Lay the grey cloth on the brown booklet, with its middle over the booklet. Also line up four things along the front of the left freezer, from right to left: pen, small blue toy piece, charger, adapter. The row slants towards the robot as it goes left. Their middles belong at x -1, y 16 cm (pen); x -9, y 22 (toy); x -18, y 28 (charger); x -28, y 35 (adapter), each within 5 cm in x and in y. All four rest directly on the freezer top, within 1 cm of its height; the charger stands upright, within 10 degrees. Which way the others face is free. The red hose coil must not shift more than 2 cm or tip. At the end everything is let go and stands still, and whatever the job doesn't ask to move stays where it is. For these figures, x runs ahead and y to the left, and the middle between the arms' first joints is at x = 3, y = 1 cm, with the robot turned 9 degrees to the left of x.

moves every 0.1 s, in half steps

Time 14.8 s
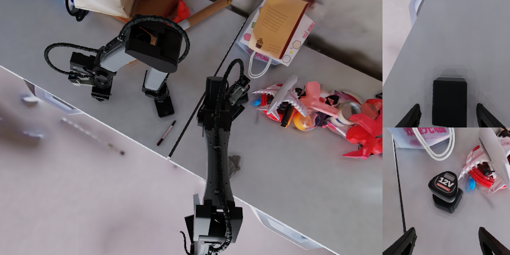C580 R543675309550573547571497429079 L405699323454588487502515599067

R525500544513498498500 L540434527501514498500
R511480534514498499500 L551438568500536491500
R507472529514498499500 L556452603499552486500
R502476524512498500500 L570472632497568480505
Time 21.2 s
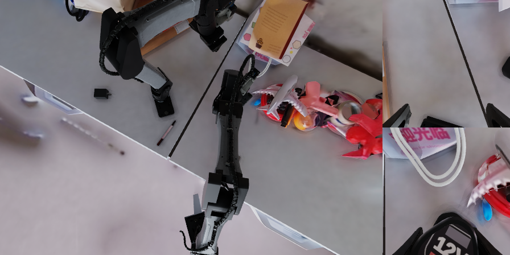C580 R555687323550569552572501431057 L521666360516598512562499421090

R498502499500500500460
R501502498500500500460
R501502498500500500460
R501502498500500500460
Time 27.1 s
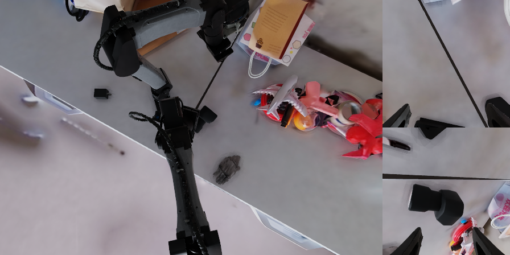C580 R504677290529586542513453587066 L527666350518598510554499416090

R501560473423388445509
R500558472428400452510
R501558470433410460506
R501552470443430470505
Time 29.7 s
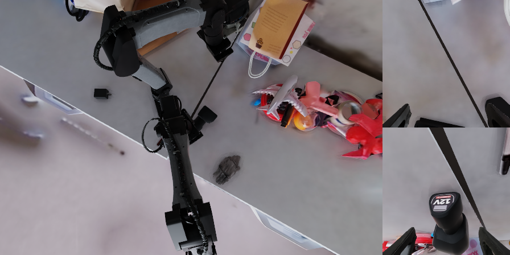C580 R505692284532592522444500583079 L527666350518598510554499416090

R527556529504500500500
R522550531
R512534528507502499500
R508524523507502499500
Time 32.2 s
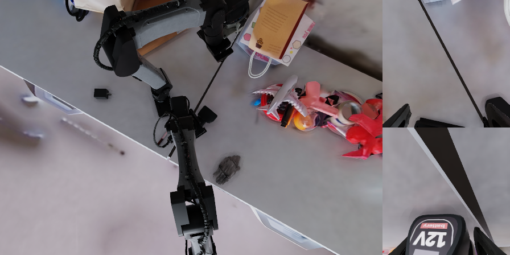C580 R510703289532592524445498584067 L527666350518598510554499416090

hold
R499500497500500500460
R499500497500500500460
R501500498500500500460
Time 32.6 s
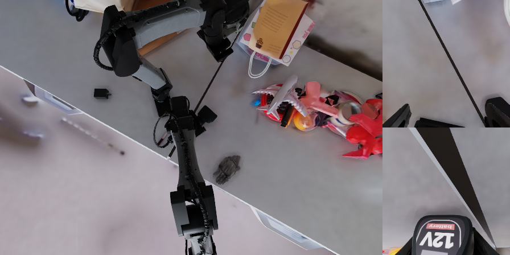C580 R510704289533592523445498583057 L527666350518598510554499416090

R499500497500500500460
R501500498500500500460
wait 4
R499492497
R499484497
R499470497
R501454498
R501448498
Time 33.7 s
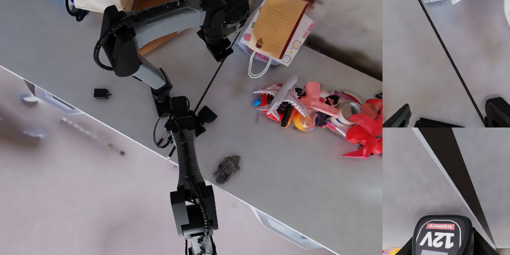C580 R510703288532592522445499583057 L527666350518598510554499416090

R500442500
R501444507
R500446512510502499490
R502446517512502500490
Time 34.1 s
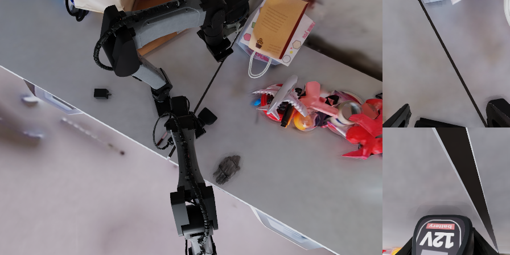C580 R510703286532593518445503583057 L527666350518598510554499416090

R501446519512502500490
R503446520513502498490
R501446519513502498490
R502450522514502499490
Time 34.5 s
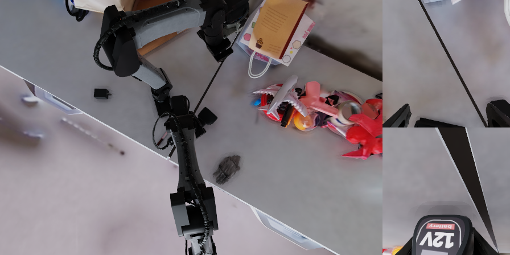C580 R510701286532593519445503583057 L527666350518598510554499416090

R503458520513502498490
R503472515510502499490
R505490507
R504502500
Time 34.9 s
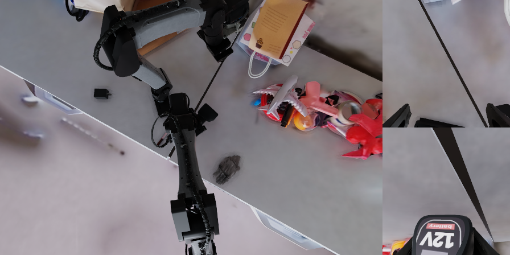C580 R510696289532592523445498583057 L527666350518598510554499416090

R503506499
R501506498
R501506498
R501506498
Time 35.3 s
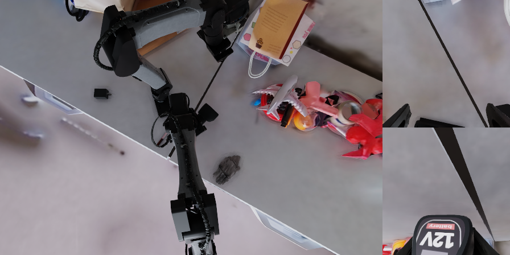C580 R510696289533592523445498584057 L527666350518598510554499416090

R501506498
R500506500
R501506498
R501506498
R499506497
R499504497
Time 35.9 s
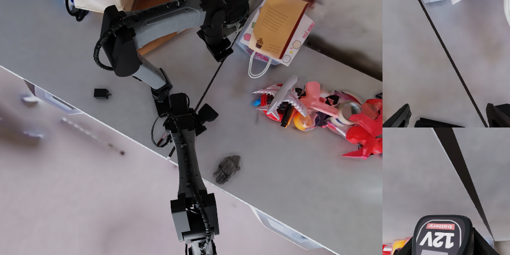C580 R510696289533592523445498584057 L527666350518598510554499416090

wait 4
R484496496505502503490 L506502485
R468490491512504507490 L511502472499502502500
R431474479527510518490 L523504439499506502500
R396450473543514529490 L530506411498508503500
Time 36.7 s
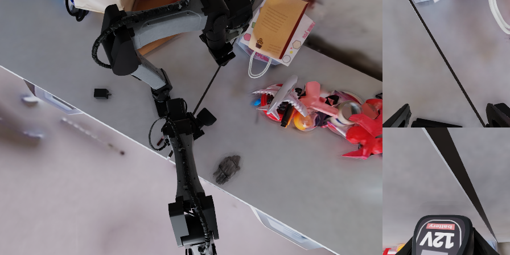C580 R506697284532591525448494585057 L530666344518598508549498413090

R368430469556518543490 L535512382500508504500
R357424469562522553490 L532516366501504507500
R358428470559526566490 L531524357502498508500
R363434470554528572490 L530530358503492506500
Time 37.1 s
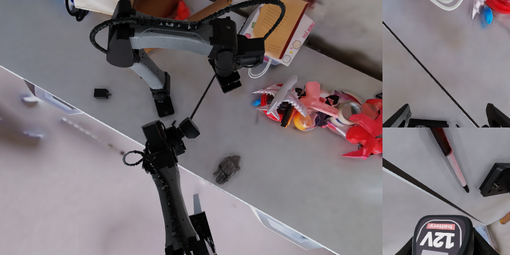C580 R487688274516587546459463584057 L535669320516599505538499407090

R371438473547528580490 L532528359505484503500
R373438476542528584490 L538522360506480497500
R378436488538528591490 L540522357507476492500
R379436498534528593490 L537526358506474490500
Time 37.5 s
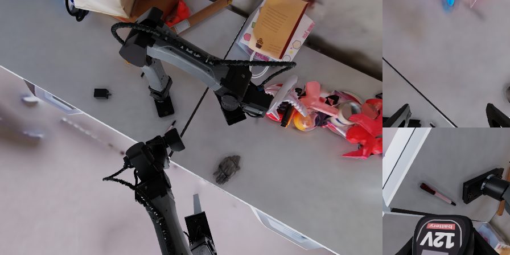C580 R471682266495580560487440579057 L539674294514599507537501407090

R382436513529528599490 L531530357507472488500
R381436522525526602490 L529532356507472488500
R382436541520526606490 L521534353506470485500
R383434553519526608490 L514534354506470485500
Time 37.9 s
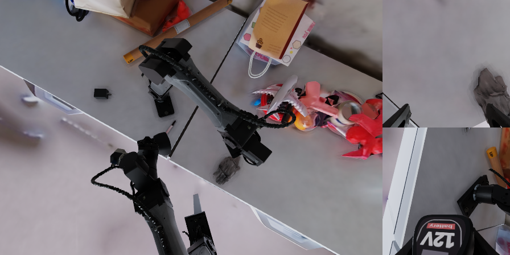C580 R459678267476569568526437573057 L542680268517598509543501410090

R382438578516526610490 L498534361504472484500
R383450592511524610490 L490532368504472484500
R386460615507524612490 L484528399505476487500
R388444636510524616490 L484522422506478490500
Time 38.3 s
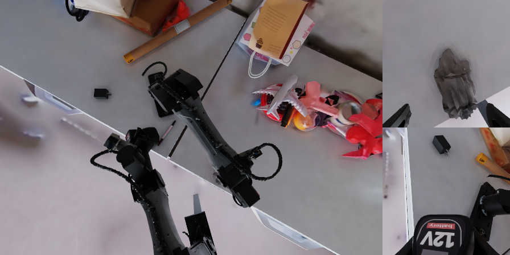C580 R447682278463558573562457566057 L539685244523597508550496413090

R391422656514524621490 L484516459508482493500
R398410663516522622490 L489512480510484494500
R410420654513516618490 L493510501513488498500
R416436641514510614490 L497510510513492498500
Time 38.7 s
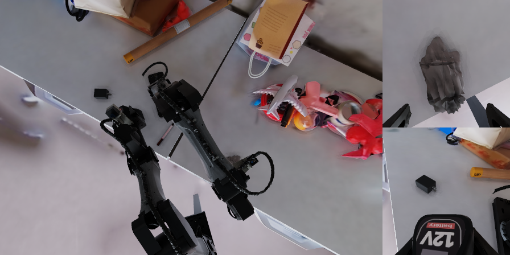C580 R436681301454538580585494552056 L538686238524597509555494417090

R433466598514502589490 L498510512513496498500
R450488559516498564490 L497510514512498500500
R464488528516494544490 L495510513513498501500
R471488515517490530490 L495510513513498501500
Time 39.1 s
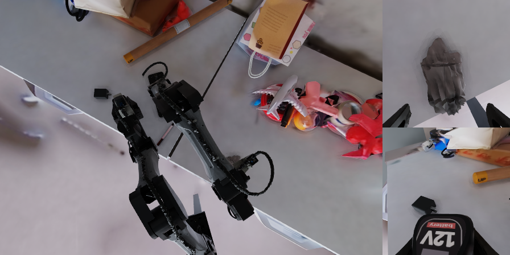C580 R432685310450525583587516547056 L538686239524596511556495417090

R474494509514490520490 L497508510512498500500
R476500505513488514490 L496506507507500499500
R476504505512488511490 L500500504
R477508503510488510490
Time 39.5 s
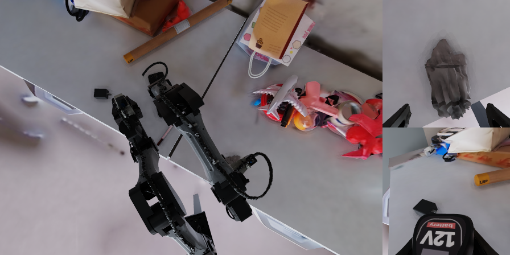C580 R431686311449520584586519548056 L538687240524596515556498417090

R480508503509490508490
R481506501508490507490
R481506501506490506490
R481506501506490506490
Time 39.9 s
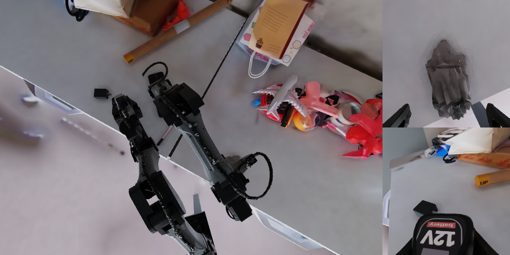C580 R431686311449519584586519548056 L538687240524596515556499417090

R481506501506490506490
R481506501506490506490
R485506498504490505490
R489506496501492503490
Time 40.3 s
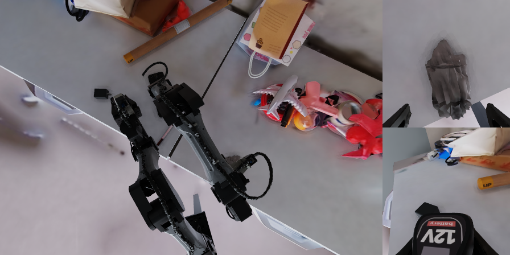C580 R429685312447516583584519550055 L538687240524596515556498417090

R491508495
R495506497
R498508499
R503506499
